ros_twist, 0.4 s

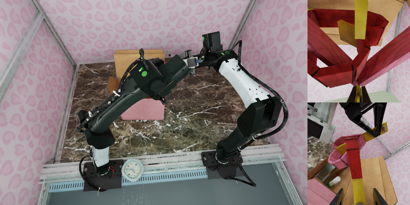R 323 -65 353, 0 98 -18, 72 13 68, 45. L 296 50 417, 92 27 -28, -30 95 -8, 6. Camera -164 39 869, 52 -2 -85, -8 -100 -3

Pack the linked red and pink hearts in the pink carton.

right_twist: {linear: {x: 0.011, y: 0.014, z: -0.006}, angular: {x: 0.04, y: -0.10, z: 0.07}}
right_gripper: {position: 0.045}
left_twist: {linear: {x: 0.002, y: 0.000, z: 0.000}, angular: {x: 0.00, y: 0.00, z: 0.00}}
left_gripper: {position: 0.000}
